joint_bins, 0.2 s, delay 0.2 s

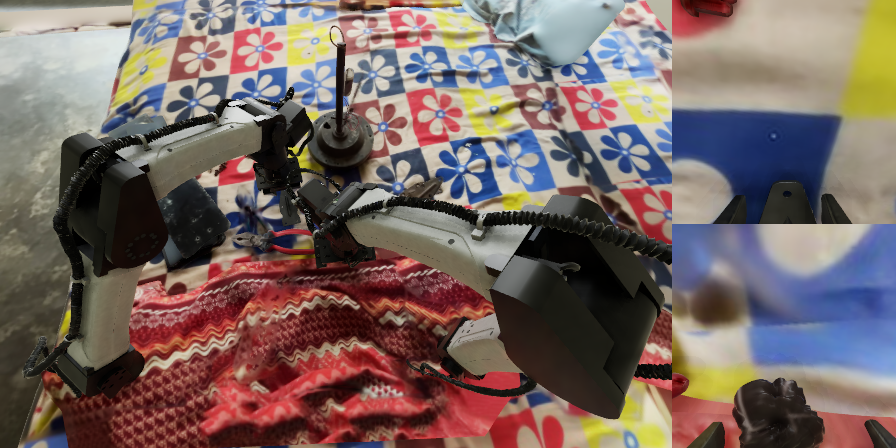R joints 45 101 59 -48 0 39, 205 -106 15, 0 -1 -100, 10 -100 1, 77. L joints -36 140 115 -65 -3 -48, 389 40 7, 4 3 -100, 21 -98 -2, 41. Camera 60 -72 577, 37 -3 -93, -4 -100 2

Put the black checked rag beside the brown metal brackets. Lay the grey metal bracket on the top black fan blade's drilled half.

128 128 128 128 128 128 183 128 129 135 120 128 128 93
